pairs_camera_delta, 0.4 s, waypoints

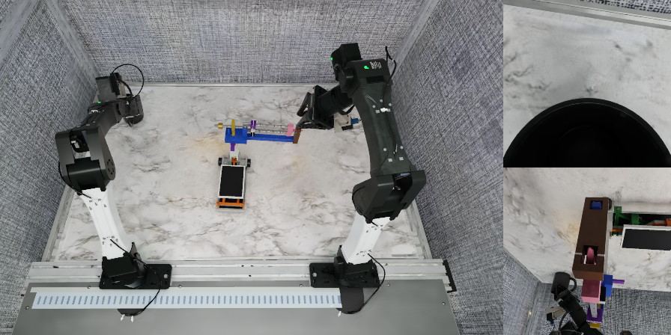R 135 -131 810, -55 25 80, -12 92 -37, 35. L -455 -226 1093, -15 -26 95, 98 -16 11, 77. Camera 923, 2 -48 -87

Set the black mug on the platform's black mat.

R: position x=+0 y=+0 z=+0 rotation rx=+0.1 ry=-0.1 rz=+0.0 grip=-1 | L: position x=+21 y=-4 z=-58 rotation rx=-1.4 ry=+2.4 rz=+3.7 grip=-41
